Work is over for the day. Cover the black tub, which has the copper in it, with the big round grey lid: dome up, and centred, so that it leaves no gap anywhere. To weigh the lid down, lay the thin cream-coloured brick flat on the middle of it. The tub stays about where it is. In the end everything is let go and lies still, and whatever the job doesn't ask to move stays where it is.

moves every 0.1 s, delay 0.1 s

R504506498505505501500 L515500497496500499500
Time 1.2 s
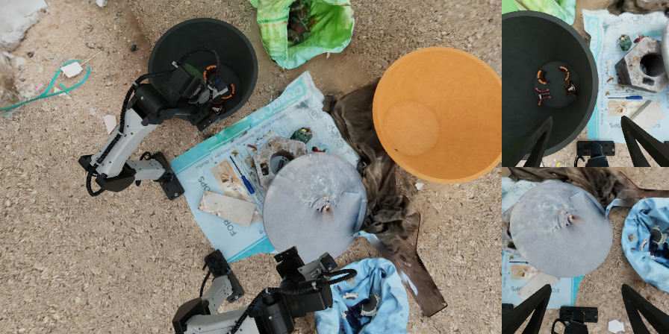C583 R541707206539588527555501417094 L470708321539589526552502415094

R509513496511509502500 L530501495493501498500
R509513497512510501500 L531500494492501497500
R509509499516511499500 L535498491491500495500
R510504502520512497500 L538495489489498493500
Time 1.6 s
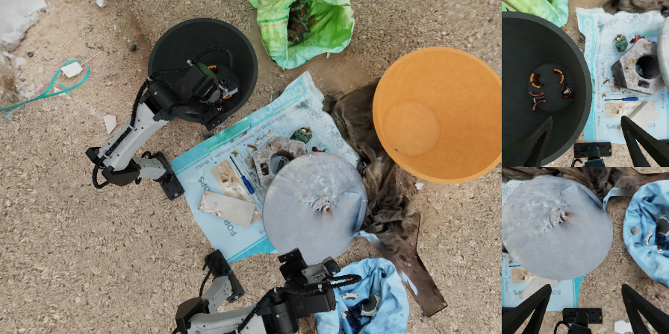C583 R543714203536589527548507412094 L477710321538590520550498414094

R509501502518510497500 L534493489491499493500
R511502502519511497500 L537496488489499493500
R513504503521511497500 L540497487488499493500
R510503502519510497500 L536495489490499493500
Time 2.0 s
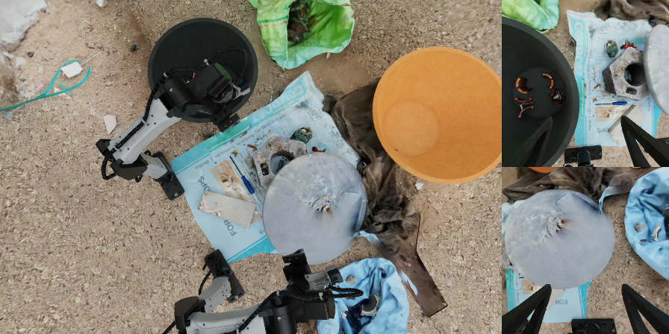C583 R546719201539586534536519409094 L487710319541590514551490414094

R511502502519510497493 L539496487489499493494
R513501502521511496493 L541495487488499493494
R511500501518509496500 L537494488490499493500
R512501500519510496495 L539497486489500494494
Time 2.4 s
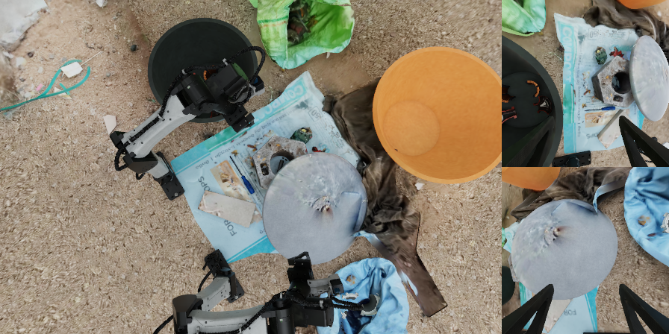C583 R549724199543581540523533408088 L499711317545589506550481416089

R513501501521511496495 L540498485488499494494
R510500501519509496500 L536496486489500494500
R511500500519510496494 L537499484488500494495
R513500499520510495494 L540500483487499493495
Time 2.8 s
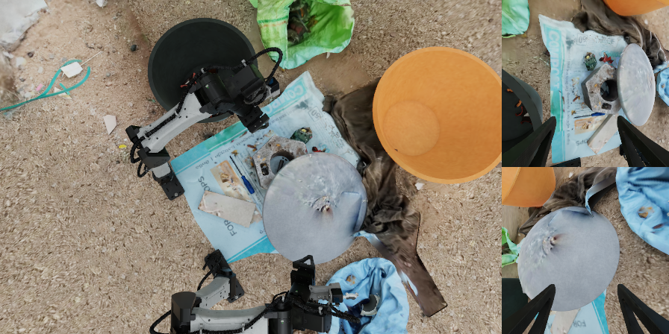C583 R551730197547576545511546412082 L510712315547588499550472418083

R511498499518509495500 L536498485489499493500
R511499498519509496495 L540500484488500492494
R512499497520510495495 L542500483487500492494
R510498498518508495500 L538499485489500492500
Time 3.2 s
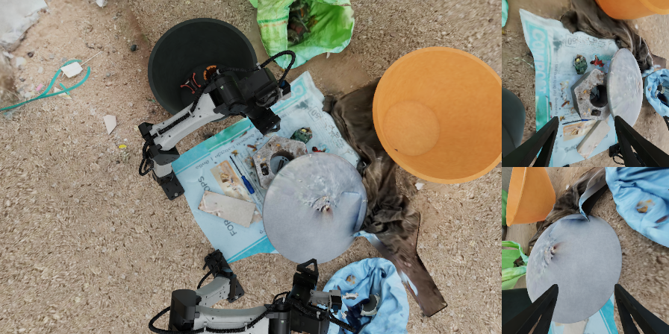C583 R554735194552570550499559419074 L519714311551586492549463421076

R510499497519509495494 L540500483488500491494
R512497496520510494494 L542501481487500491494
R510497496517508495500 L538498484489500491500
R510497493518509495495 L542499483488500490494
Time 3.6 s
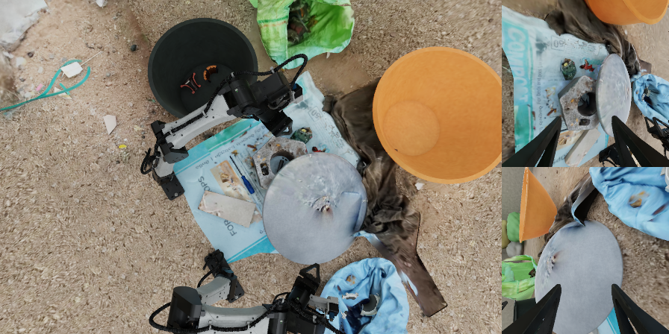C583 R556741190558562553486571431067 L531717307555582484548453426069

R511497492519509494495 L544499482488500490494
R509498493517508495500 L539497484489500490500
R509500493518508496500 L542499482488501490500
R510500491519508496500 L544500481487501490500
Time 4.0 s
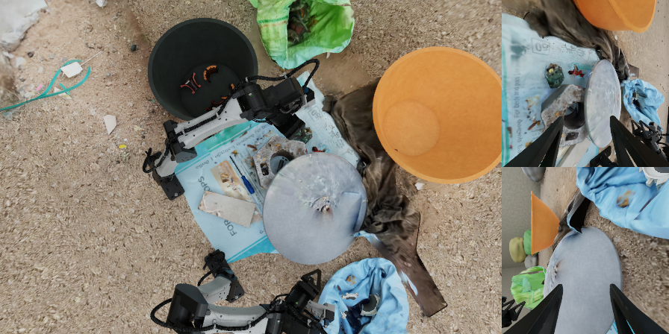C583 R559744187565554554480580444063 L541719304560577478546444431064

R508501492517507497500 L539499483489501490500
R506505493518507498500 L541502482488501490500
R506504495519508497500 L542503481486501490500
R504504496517507497500 L537504484488502491500
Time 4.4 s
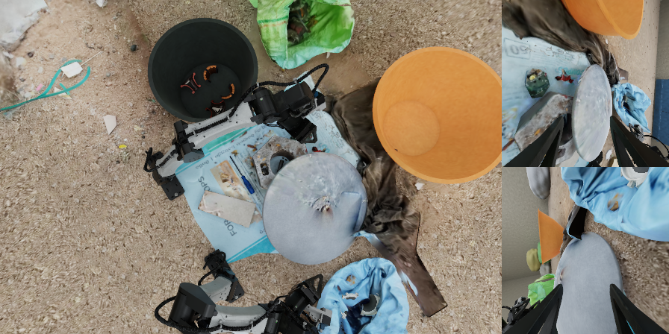C583 R560749183570547554473587460063 L552721300566570472542435437064

R503503498517506497500 L535510485487502493500
R504499499516505496500 L530507487488503493500
R502502499515505498500 L528505488488503493500
R501507498515506501500 L525504488489504493500
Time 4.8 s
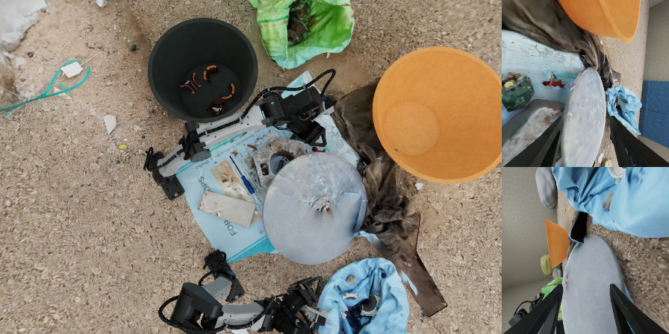C583 R560750183575537555475593471063 L560727298567565465541428444064

R499513498515507505500 L518504489491504495500
R497518499515507508500 L513502490492504495500
R495521499516508511500 L510501491493504496500
R493524499516508513500 L508503491493504497500
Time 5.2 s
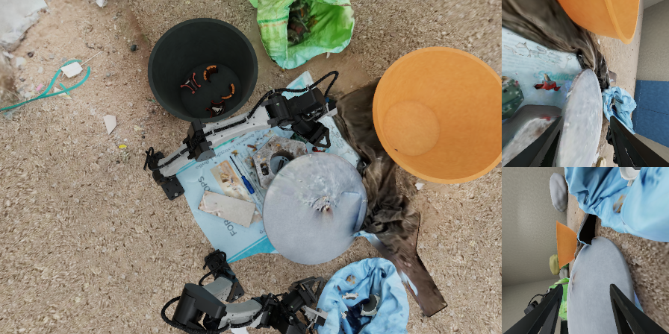C583 R561748183578529555482595476063 L563730298568562461539424447064

R492528500517508515500 L507509492493504499500
R491530500517508517500 L506513493493504500500
R492532500517508518500 L506515494493504500500
R492532499515507519500 L505511495494503500500
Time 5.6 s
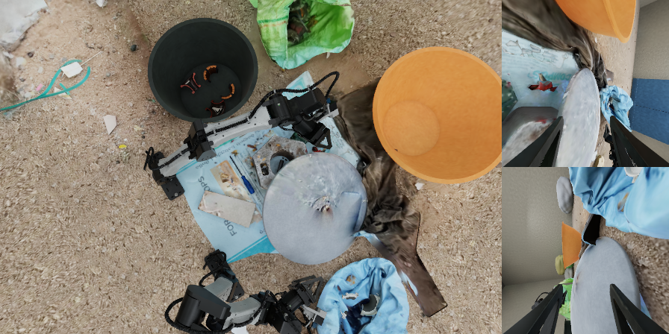C583 R561748184580523556485597482063 L564730296568560458537422449064

R492532499514507520500 L504508495495503500500
R492532499514506521500 L504507496496503500500
R491533499513506521500 L504506496496502500500
R491534498513506521500 L503504496496502499500
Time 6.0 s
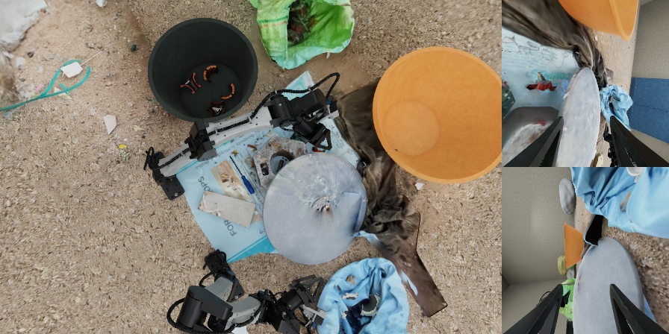C583 R561747184581520556486598484063 L564733296567560456538422450064

R491534499512506521500 L503501496497502499500
R491534499512506521500 L503500496497502499500
R491534498512506521500 L502500496497502499500
R491535498512506521500 L502500496497502499500
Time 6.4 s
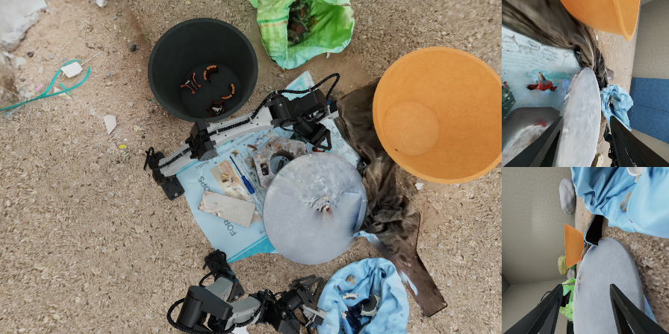C583 R561747184581520556486598484063 L565733296567560456537422450064

R491535499512506521500 L502500496497502499500
R491534499512506521500 L502500496497502499500
R491534498512506521500 L502500497497502499500
R491535498512506521500 L502500497497502499500
R491535499512506521500 L502500497497502499500
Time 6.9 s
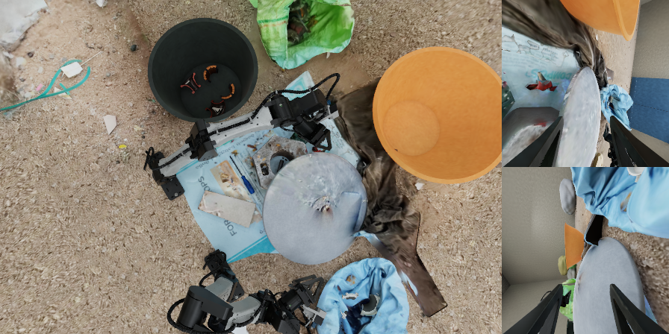C583 R561747184581520556487598484063 L565733296567560456537422450064

R491534499512506521500 L503501497497502499500
R500500500500500500500 L500500500500500500500
hold
R500504500
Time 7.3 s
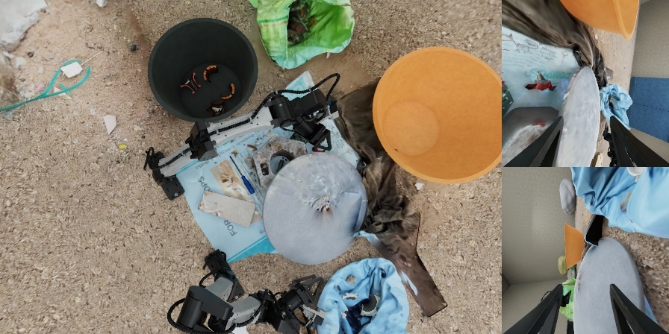C583 R561747184581520556487598485063 L564733296567559455537421451064

R500505500
R492501503504503507500
R483497507508505511500
R477502508510507514500
R476509508510506514500
R480521506510505515500
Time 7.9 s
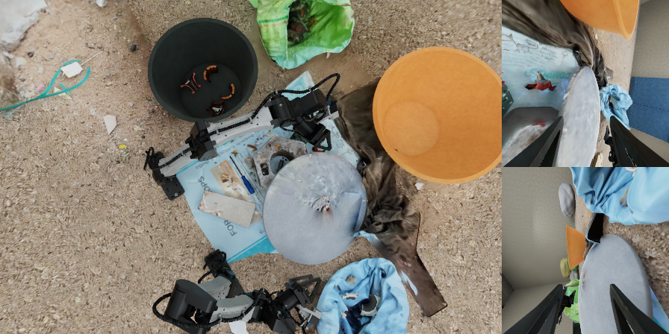C583 R557744185582521553482598490063 L564733296567559455537421451064

R485521503508504513500
R491517502506504510500
R495512502505504507500
R497511502504503506500
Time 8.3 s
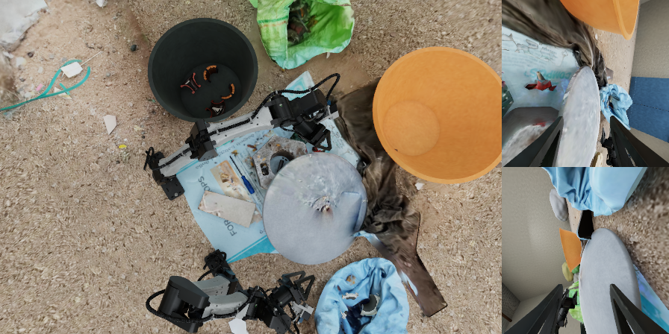C583 R553750186581527551470595498063 L564733296567559455537421451064

R497511502504503506500
R499510500504503505500
R498513501504503506500
R498511501503502505500
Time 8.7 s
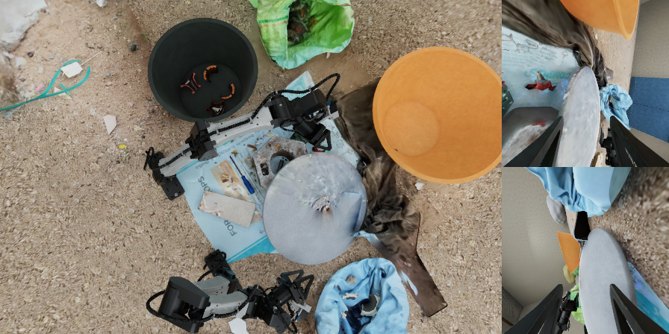C583 R553753186581531550463593503063 L564733296567559455537421451064

R499505501502501502500
R500502501
hold
hold
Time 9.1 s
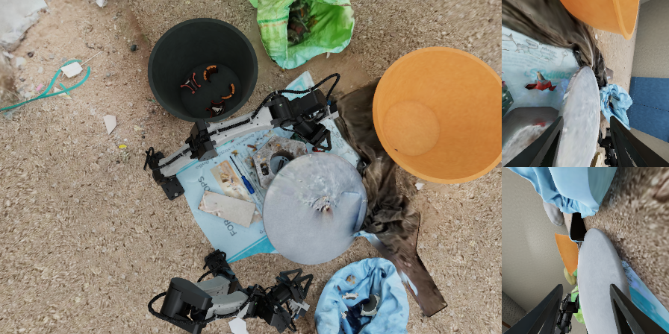C583 R552755186580532550461592504063 L564733296567559455537421451064

hold
hold
hold
hold
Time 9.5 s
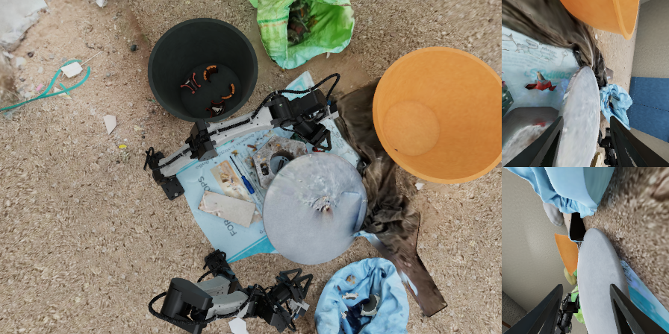C583 R552755186581532550461592505063 L564733296567559455537421451064

hold
hold
hold
hold
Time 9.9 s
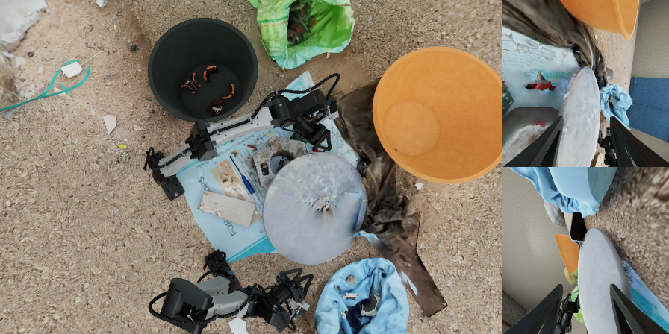C583 R552755186581531550462592505063 L564733296567559455537421451064

hold
R499513500 L500514499499501500500
R499526500 L500527498
R500535503 L502537493498502500500
R504529504499500497500 L505527490498503497500
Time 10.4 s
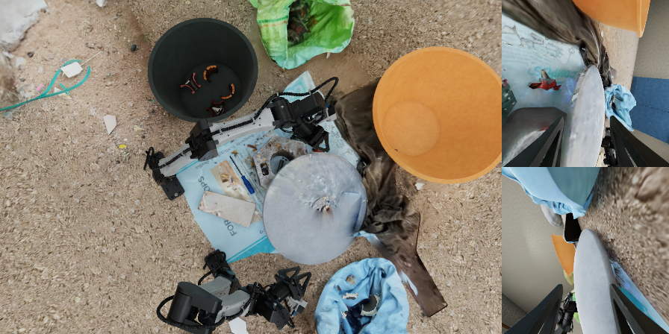C583 R551763187579535550457590506063 L564742295564562454541422452064

R509508503497500491500 L509503492499502492500
R516493505496501488500 L513494487500502491500
R519486508496501488500 L512498481499503494500
R517490510498501492500 L510500478499503497500
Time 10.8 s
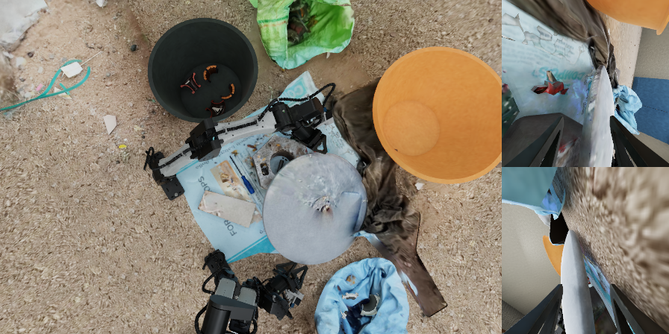C583 R551771190578536552456589505063 L566749295565561454539422452063

R513493504499503494500 L508501481499502498500
R513493502499503495500 L507505486
R513493502499503496500 L507507490
R512494504499502497500 L506510492
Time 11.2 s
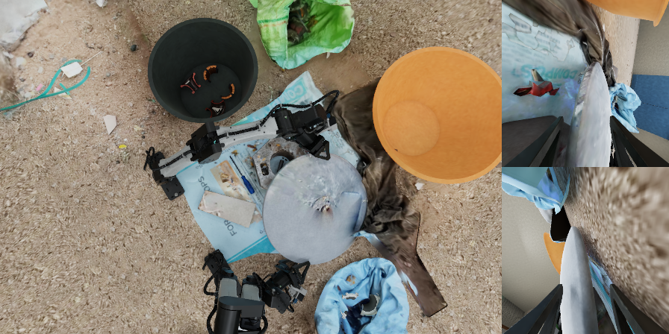C583 R553771193579533552459591504063 L568748290565559452536420451063

R512495503500502497500 L506512491
R513495502500502497500 L506514490
R514495502500502497500 L506516489
R514493502499502496500 L505516490
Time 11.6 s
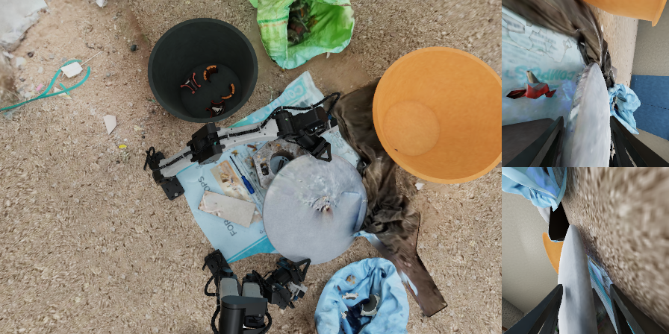C583 R554772196579534551458591504063 L569749288566558453535420451063

R512493501499502496460 L504515492499500501460
R510493499500502497460 L503513495499500501460
R509495498500501498460 L502510496499500501460
R502509499499500504470 L498511492498501503469
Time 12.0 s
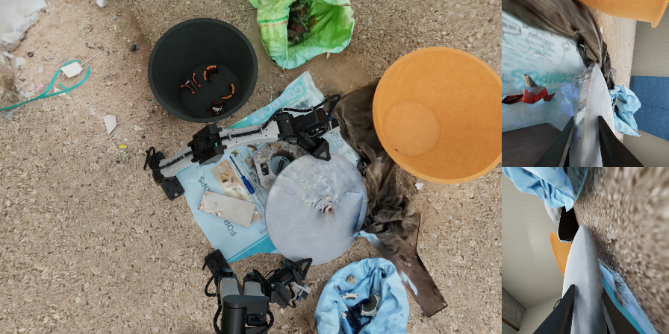C583 R557767196582528550465593507029 L571750288568557453534419452031

R501511500496499504472 L497511491499501504471
R500512500495498503473 L495512491499501505472
R500512500494498503473 L495512491499501505472
R500512500494498503490 L495512491499501505490
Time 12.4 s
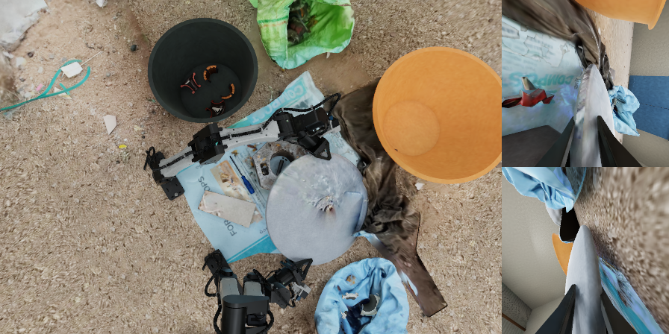C583 R558767196583527550464593510027 L572750288569555453533419452029

R500512500494498503490 L495512491499501505490
R500512500494498503490 L495512491499501506490
R500512500494498503490 L495512491499501506490
R500512500494498503490 L495511491499501505490
R500512500494497503490 L495511491500501505490
R500512500494497503490 L495511491500501505490
R500512500494497503490 L495511491500501505490
R500513500494498503490 L495511490499501505490
R500513500494498503490 L495511490499501505490
R500513499494498503490 L495511491499501505490
R500513500494498503490 L495511491499501505490
R500513500494498503490 L495510490499501505490
R500513500494497503490 L495510491499501505490
R500491505494497498490 L494487495499501499490
R501469509494497494490 L494462498498502493490
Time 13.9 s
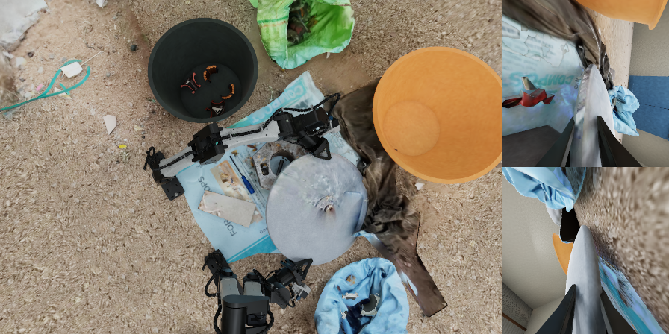C583 R558766196583527550464593511027 L572750288569555453533418452029

R500447512493497488490 L492443501496503486490
R500430515493496482490 L490421503497504479490
R502442515493493482476 L493421501500504477490
R506453514494492483477 L499422498504504477490
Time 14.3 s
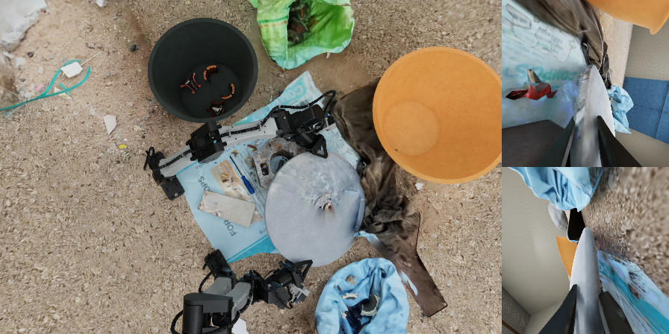C583 R555758197585528545464593510023 L568750291568553450537416461028

R511458512494492482477 L504425495505505476490
R512457511494492481490 L505426494506506476490
R512457511494492481490 L505426494507507475490
R512457510494492480490 L505425494507507475490
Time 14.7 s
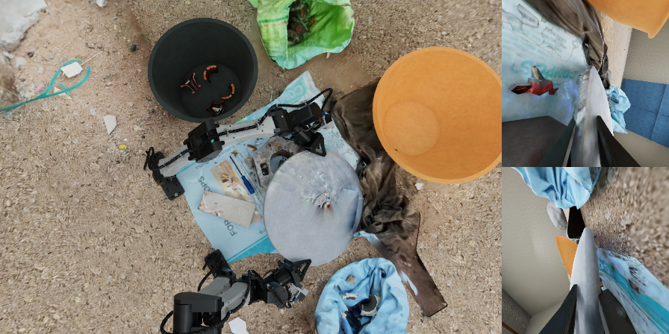C583 R555758197584529545462592511023 L567750291568553450539415463027

R512457511494492480490 L505425494507507475490
R512457511494492480490 L505425493507507475490
R512457511494492480490 L505425493507507475490
R512457510494492480490 L505425494507507475490
R512457511494492480490 L505425494507507475490
R511458510494492481490 L505425493507507475490
R511458510494493481490 L505426493507507475490
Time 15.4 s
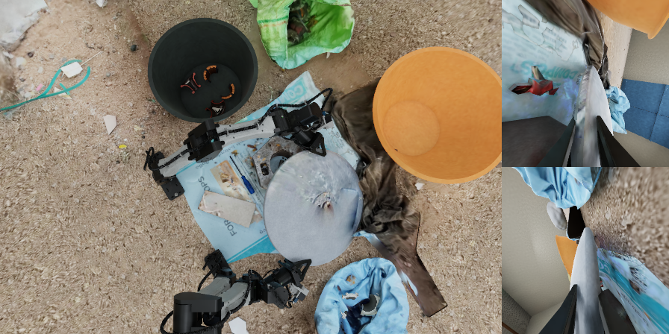C583 R555758197584529545462592511023 L567750291569553450539415463027

R500500500500500500490 L500500500500500500490
R500500500
L500496499
L500496499
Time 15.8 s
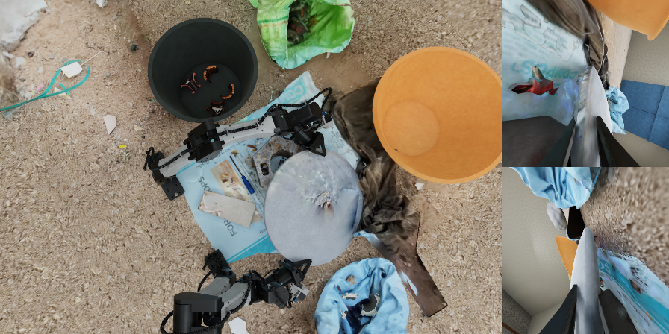C583 R555758197584529546462592512023 L567750291569553450540415465027

L500496499
R496476506494499492490 L494477502499502490490
R493455511490498486490 L488457504497502482490
R489434515487498480490 L483438505497503474490
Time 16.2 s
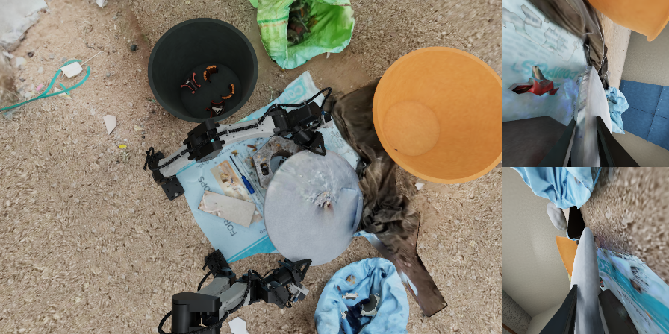C583 R554757198585530545463592510023 L567751292570551449539414467026

R491420516487497476490 L481415503498503468490
R499429512490497477490 L491416499502504470490
R506439507492497479490 L500418493504506471490
R509447503494497479490 L507420488507508472490
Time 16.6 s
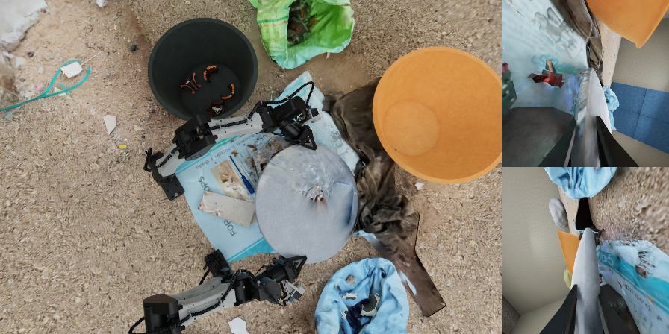C583 R549749201585530543466594502023 L559750297574544450538410478025

R509448502494497479490 L508420487508508471490
R509448502494497478490 L507420487509508471490
R509448502494497478490 L507420487509509471490
R509447503494497478490 L507419487509509471490
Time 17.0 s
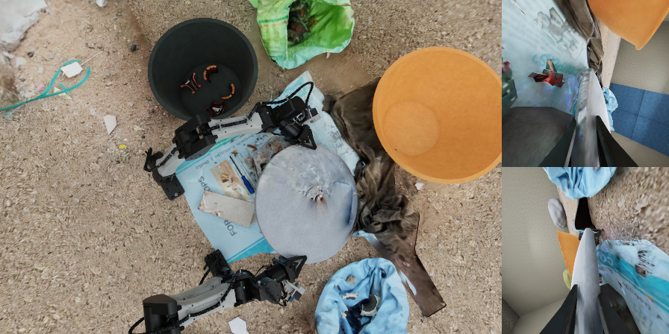C583 R549749201585531543465594502023 L559751297575544450538410479025

R509447503495497478490 L507419487510509471490
R509447503495497478490 L507419487510509471490
R509447502495497478490 L507418487510509471490
R509447502494497478490 L507419487510509471490
R509447503494497478490 L507419487510509471490
R509447502495497478490 L507419487510509471490
R500500500500500500490 L500500500500500500490
hold
L500498500
R501497500 L500497499
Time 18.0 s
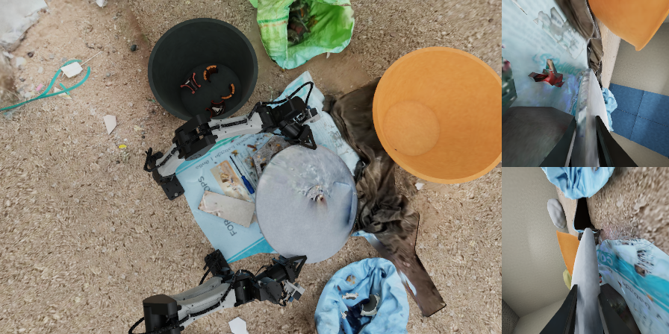C583 R549749201585531543464593503023 L559751297575543450539410480024

R501497500 L500498499
R501497500 L500498499
R501476502498500490490 L500472497501501490490
R502455504497500481490 L500447496500501482490
R502436505496500473490 L500423494499501474490
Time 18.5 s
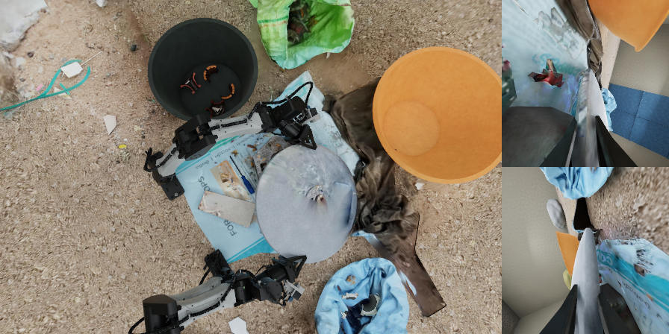C583 R548749202585532543464593503023 L559751297576542450538409482024

R504438504496499473490 L500424494500502475490
R507441503497499474490 L502426492502504476490
R508443501497499476490 L504429490504506477490
R508424503496499468490 L504405488504506469490
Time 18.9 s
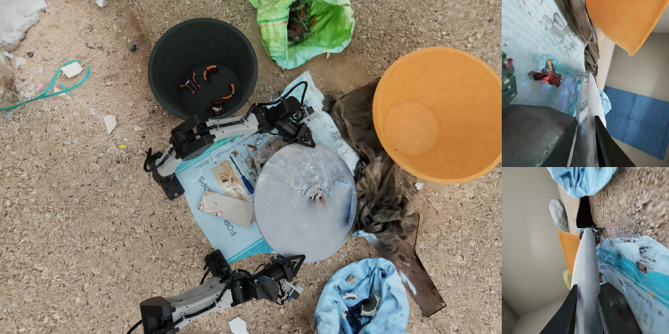C583 R547747202585530542466594502023 L558749298579539452538408487022

R508424503496499468490 L504405488504506468490
R508425503496499468490 L503407488505506469490
R508429502496499470490 L502411488507507471490
R508433502496499471490 L501417487507508473490
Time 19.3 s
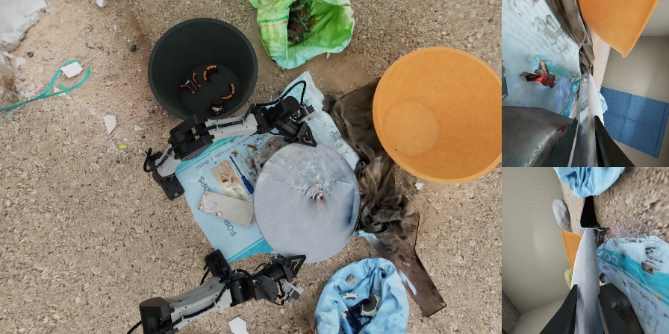C583 R548745203587527542469595503023 L559746298581535453534407490021

R507435502495499473490 L501421487507508474490
R507436502495499473490 L500422487507508474490
R507436502495499473490 L500422487507508474490
R507437502495499473490 L500423487507508474490
